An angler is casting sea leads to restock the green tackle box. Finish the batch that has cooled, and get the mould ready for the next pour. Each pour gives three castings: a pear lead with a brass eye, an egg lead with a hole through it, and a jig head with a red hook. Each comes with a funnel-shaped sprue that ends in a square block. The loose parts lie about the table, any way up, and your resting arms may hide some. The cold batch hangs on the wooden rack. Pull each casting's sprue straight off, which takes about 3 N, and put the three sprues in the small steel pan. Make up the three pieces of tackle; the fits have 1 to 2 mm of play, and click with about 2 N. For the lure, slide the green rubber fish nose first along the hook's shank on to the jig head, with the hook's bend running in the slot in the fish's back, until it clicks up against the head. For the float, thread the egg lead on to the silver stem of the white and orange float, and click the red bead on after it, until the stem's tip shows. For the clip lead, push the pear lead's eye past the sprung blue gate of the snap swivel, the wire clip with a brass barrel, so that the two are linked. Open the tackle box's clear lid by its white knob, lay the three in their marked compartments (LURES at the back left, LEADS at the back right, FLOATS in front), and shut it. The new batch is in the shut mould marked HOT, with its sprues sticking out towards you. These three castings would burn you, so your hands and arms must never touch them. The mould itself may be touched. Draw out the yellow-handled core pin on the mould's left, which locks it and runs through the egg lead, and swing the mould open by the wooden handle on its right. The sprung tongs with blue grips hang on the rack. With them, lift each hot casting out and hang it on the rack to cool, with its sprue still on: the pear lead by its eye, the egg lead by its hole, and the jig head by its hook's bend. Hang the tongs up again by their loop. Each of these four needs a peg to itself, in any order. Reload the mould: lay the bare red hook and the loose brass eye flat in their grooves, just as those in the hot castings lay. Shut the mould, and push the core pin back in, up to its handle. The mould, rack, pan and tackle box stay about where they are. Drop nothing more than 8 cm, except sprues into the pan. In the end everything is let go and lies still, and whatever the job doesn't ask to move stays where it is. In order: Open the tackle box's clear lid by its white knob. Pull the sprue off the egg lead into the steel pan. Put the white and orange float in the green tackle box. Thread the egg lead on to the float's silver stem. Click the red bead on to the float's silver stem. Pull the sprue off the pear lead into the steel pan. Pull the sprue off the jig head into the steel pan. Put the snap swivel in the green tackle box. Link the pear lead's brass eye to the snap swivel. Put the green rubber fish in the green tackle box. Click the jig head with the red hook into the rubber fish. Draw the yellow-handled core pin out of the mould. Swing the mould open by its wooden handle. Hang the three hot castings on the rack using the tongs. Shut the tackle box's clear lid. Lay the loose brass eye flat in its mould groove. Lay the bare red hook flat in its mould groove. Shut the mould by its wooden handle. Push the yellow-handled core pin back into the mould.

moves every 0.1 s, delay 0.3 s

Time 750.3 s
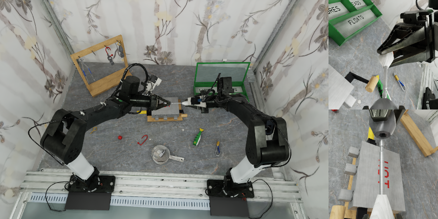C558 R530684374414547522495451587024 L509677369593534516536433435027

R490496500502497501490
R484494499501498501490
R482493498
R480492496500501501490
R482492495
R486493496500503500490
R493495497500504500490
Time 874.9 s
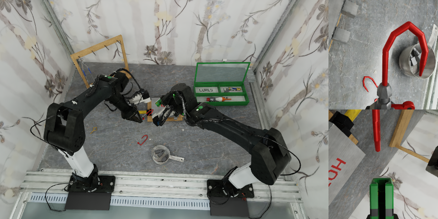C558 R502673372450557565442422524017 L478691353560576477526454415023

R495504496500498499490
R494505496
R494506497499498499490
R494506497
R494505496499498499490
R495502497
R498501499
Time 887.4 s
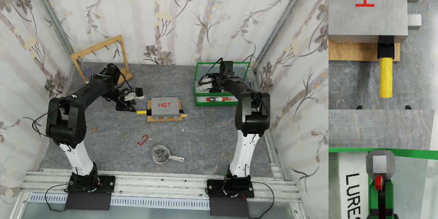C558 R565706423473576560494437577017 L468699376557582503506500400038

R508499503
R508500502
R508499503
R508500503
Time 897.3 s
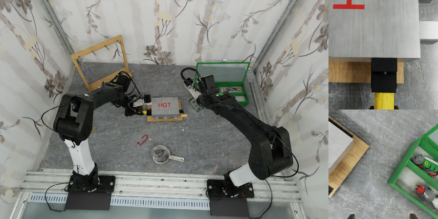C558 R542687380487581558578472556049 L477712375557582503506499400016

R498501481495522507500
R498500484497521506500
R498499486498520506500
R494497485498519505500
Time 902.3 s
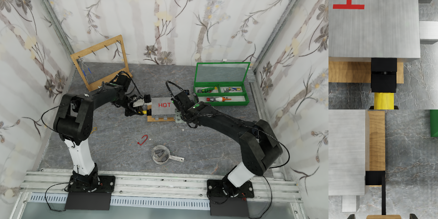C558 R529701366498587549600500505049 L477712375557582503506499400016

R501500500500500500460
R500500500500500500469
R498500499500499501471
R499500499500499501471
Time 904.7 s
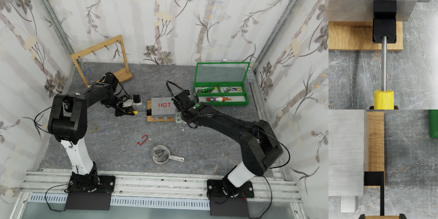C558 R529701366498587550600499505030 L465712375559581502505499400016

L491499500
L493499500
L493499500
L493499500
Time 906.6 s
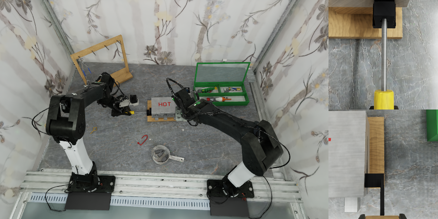C558 R529697368498587550600499505030 L461711374557582502505499400016

R496451555519500501490
R495457558519500501490
R494463562519500501490 L505501501
R494470564519501502490 L509501501
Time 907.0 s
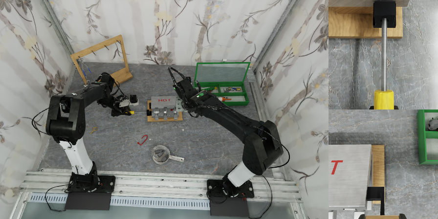C558 R529685376497582557600500506030 L461711374557582502505499400016

R494480563518501501490 L513501501
R494487562516500501490 L515501501
R495493545512500501490 L512501501
R496498539510500501490 L508501501
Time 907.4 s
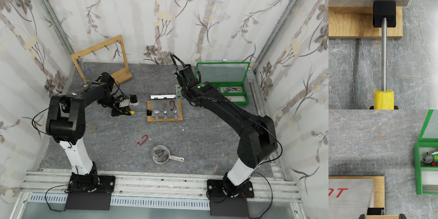C558 R528677390496574567600500506030 L461711374557582502505499400016

R497501534508501501490 L505501501
R497503535508501500490 L504501500
R498503528506501500490 L504501500
R498504523505501500490 L504501500
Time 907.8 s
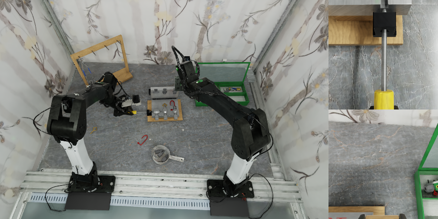C558 R527676402496566575600500506030 L464711375557582503505500400016

R499505519504501500490 L503501500
R499505519504501500490 L502501500
R499505518503501500490
R499506517
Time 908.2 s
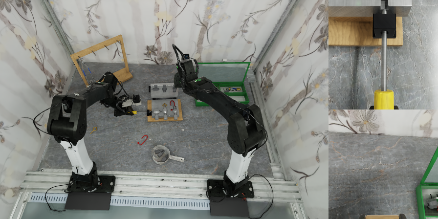C558 R527677409495562579600500506030 L464711375557582502505499400016

R499506516503501500490
R499506515
R499506514
R499504511
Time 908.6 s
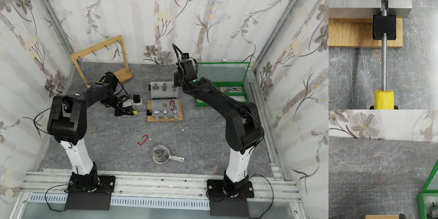C558 R527678412495559580600500506030 L465711375557582502506499400016

R500504509
R500503507
R500502507
R500502507
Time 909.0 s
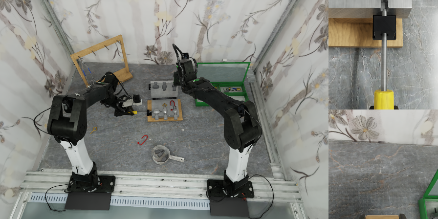C558 R527679415495558581600500506030 L465711375557582502506499400016

R500502506
R500502505
R500500502
hold
hold
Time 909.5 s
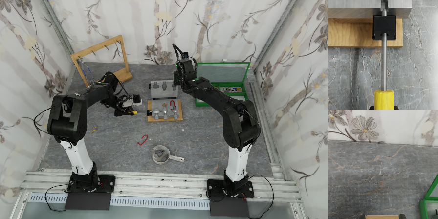C558 R526680416495558581600500506030 L465711375557582502506499400016

hold
R500499500501500500516 L500501500501500500516
R501499500501501500516 L500501500501500500516
R501499500501501500515 L500501500500500500514
L499502495
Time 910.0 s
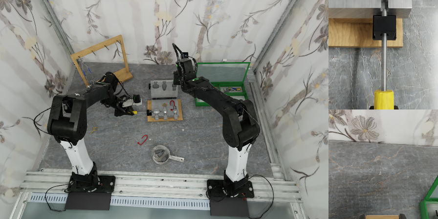C558 R526680416495558581600500506030 L465711375557582503506499400017

L499502493497500500500
L499502493497500500500
L499502494
L499500496
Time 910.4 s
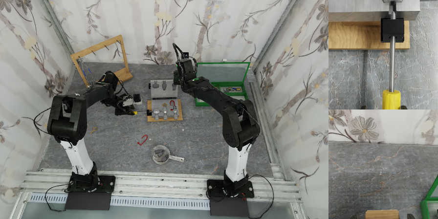C558 R526680416495558581600501505045 L465711377557582505506503400031

R505487488 L488484498499498500500
R509474475 L476469499500495499500
R520465480 L475467504502491499500
R528454490501499500500 L478467510506487498500
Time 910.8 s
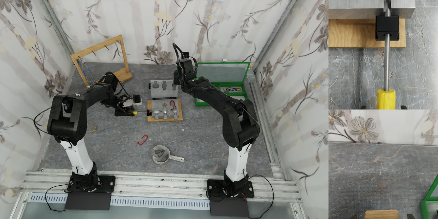C558 R527680416496558581600501505045 L465712375557582503506500400031

R533455501 L486476511506486498500
R538464507 L488484510504483498500
R536467507498498500500 L487488512504481498500
R531467505498496500500 L485488515505480498500
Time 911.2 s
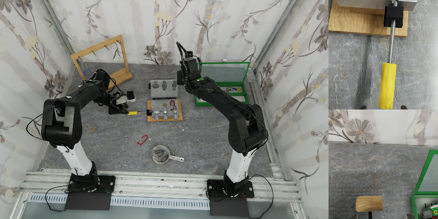C558 R532673413497558582600500504045 L458704375557582509515501401031

R530468506499495501500 L484486518506480499505
R532473506499495501500 L483485519507479500505
R533480506499495501500 L483486519507479500500
R533484507498495501500 L482486519507479500500
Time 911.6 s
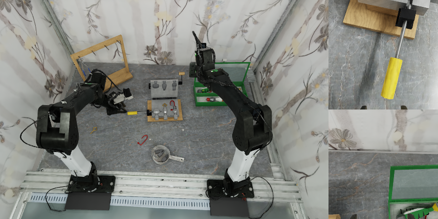C558 R546667417500559581600499501045 L455702376556581518530500405032

R532488509499494501500 L481486520507478500500
R531492511498494501500 L480486520507478500500
R530503512497494500500 L480485520507478500500
R529512513496494500500 L480484521508478500500
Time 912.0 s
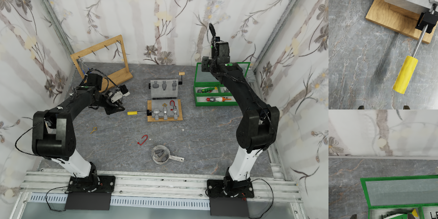C558 R560662421501559581600499500045 L452700378553580529547501412035

R527515512497494501500 L480483521508478501500
R527516512498494501500 L480483520508478501505
R526514513499495501500 L480483520508478501505
R525512515501495501500 L480483519508478500500
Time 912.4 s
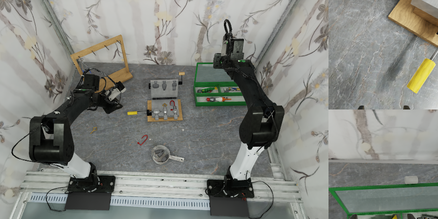C558 R574663425502560580600498499045 L448698380547579540562503422035

R513505513502495501500 L478481521509475500500
R502497509503494502500 L476479522510473500500
R494489506504494502500 L474477523510470500500
R490486506504495502500 L474476524511469500500
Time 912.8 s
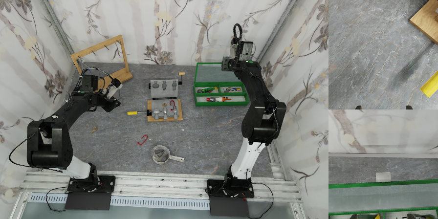C558 R586671427502564577600498499045 L445696383539578549575504434040

R492487505504496502500 L473476523511468500500
R493488505503496501500 L474476523511468500500
R493493503502497501500 L473475522511468500505
R495496502 L472473522511468499505
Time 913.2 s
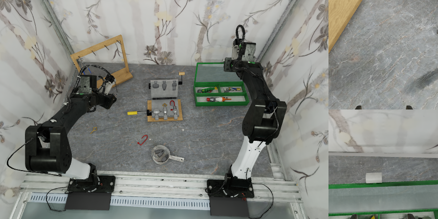C558 R588671428501564577600499500045 L439693387525576560590505456040

R496501500 L472471523512468500505
R497502500 L472467524513467500500
R498502500 L472465525514467500500
R499502500 L471468525513467500500
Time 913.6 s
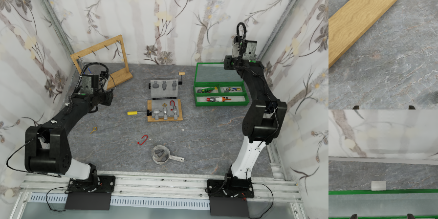C558 R586669429498561579600499503045 L433692389508575566598506482045

L470473523512467500500
L471476521510467500500
L477480515509475501500
L478480513508476501500
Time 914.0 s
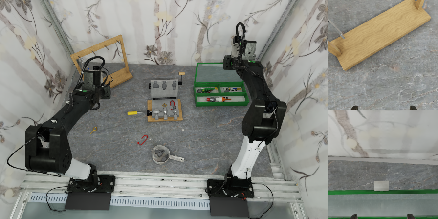C558 R586669429498562579600500503045 L428686394490570571599505509046

L479482511508477501500
L479481513508478501500
L483484510507483502500
L484485509506484502506
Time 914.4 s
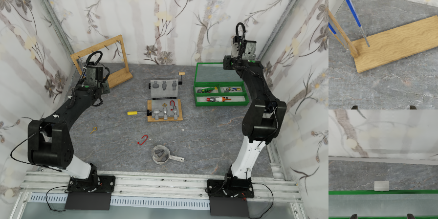C558 R586669430498562579600500503045 L423683397475568569595503531046

L485485509506485502506
L486484510507485502500
L485484510507484502500
L486484509506484502500
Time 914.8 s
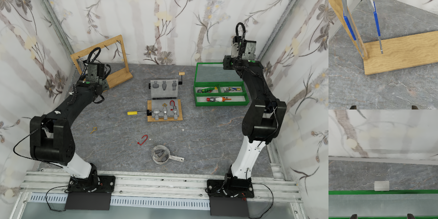C558 R586669430498562579600500503045 L420681399466567566590502544050

L488485509506487503500
L490488506505491503500
L492490505505494503500
L492489505505495503500
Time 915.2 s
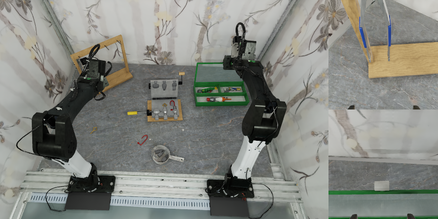C558 R586669429498562579600500503045 L418679401460566564585500553052

L493489506505495504500
L493489506504495504500
L494490506504496503500
L496492505504497502500
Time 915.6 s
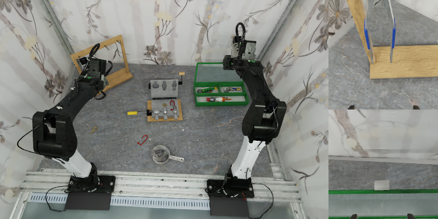C558 R586669429498562579600500503045 L417679401458566563583500556052

L498495503503499501500
L500497502
L500499502
hold
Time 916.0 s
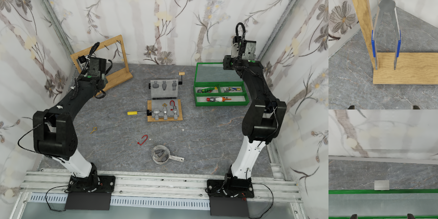C558 R586669429498562578600500503045 L415677402454563563581501559052

hold
hold
hold
L501502499
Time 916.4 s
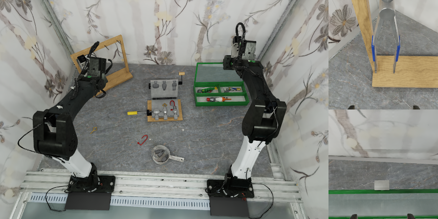C558 R586669429498562578600500503045 L415676402453561564580500559052

hold
L501502499
L501502499
L501502499
R499506507 L494503506
R497512515 L488504514
R496517522 L484504521
R496520524 L481501525
R498512517 L487496519
R500506516 L489494519
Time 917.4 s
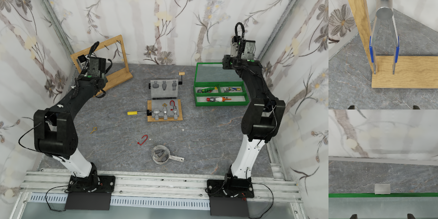C558 R585671432497562578600500504045 L414678404453562563581501559052

R501502516504501500500 L490495518
R501502519504501500500 L488496519
R501504514503501500500 L490497514
R501502509 L492497512
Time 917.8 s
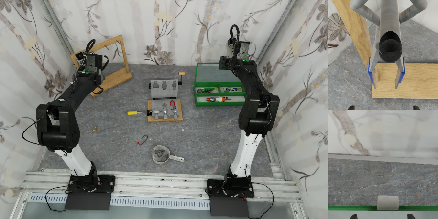C558 R584677437496564577600500505045 L410679409453562563581501559052

R501499505 L493496511
R501496504 L492495512
R501496504 L491496512
R501496504 L491496512
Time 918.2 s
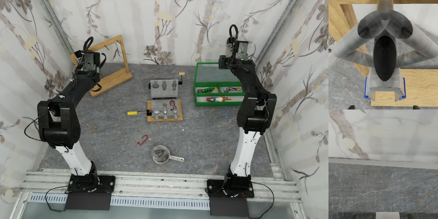C558 R584679440496564577600500505045 L408680413454563563581501559052

R501497503 L492497512
R501498502 L494497510
L495496507
L496496505
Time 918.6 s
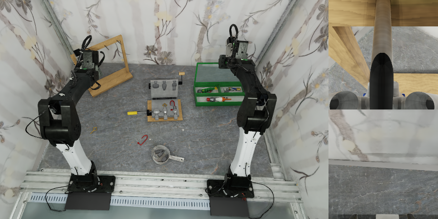C558 R584678440497563578600500505045 L406680415454562563581501559052

L496496505
L496496505
R500502499 L496496504
L497497503
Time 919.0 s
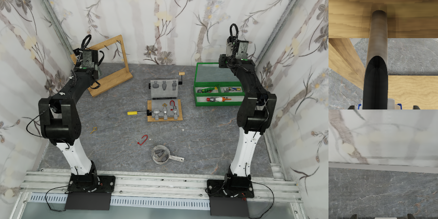C558 R584678441497561579600499504045 L406680416454562563581501559052

R500502499 L498499502
hold
hold
hold
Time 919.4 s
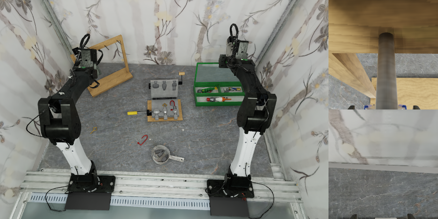C558 R584678441497561579600500504045 L405679417454562564581500559052

hold
hold
hold
R500502499499500500460 L500499500500499500460
R500502499499500500460 L500499500500499500460
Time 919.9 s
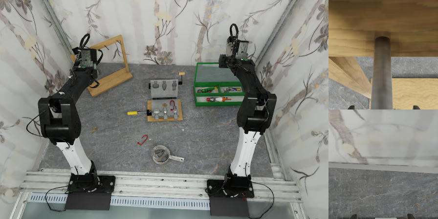C558 R584678441497561579600500504045 L405679417454562564581500558052

R499502500499500500475 L500500500500499500467
R498502499499499500481 L500501499499499500480
R498502499499499500481 L500501498499499500480
R499502499499499500481 L500501498499499500480
